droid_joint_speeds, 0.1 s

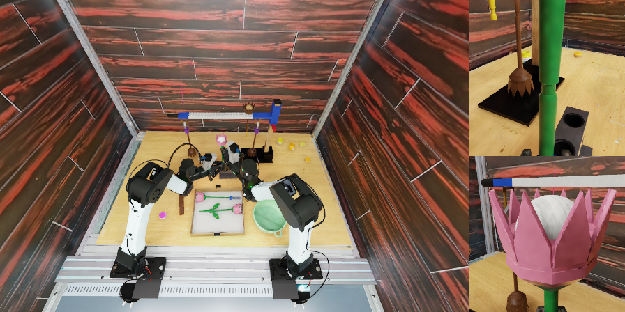R joints 32 110 51 66 -4 0, 439 -8 220, 79 60 12, 60 -80 1, 8. L joints -23 131 59 69 40 1, 444 -2 97, 45 -89 -4, -89 -45 0, 19. Camera -112 -47 859, 63 -2 -78, 0 -100 2

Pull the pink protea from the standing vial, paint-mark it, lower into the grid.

[-0.01, -0.16, 0.09, -0.18, -0.02, 0.00, 0.94, 0.00, 0.00, 0.00, 0.01, 0.00, 0.00, 0.84]
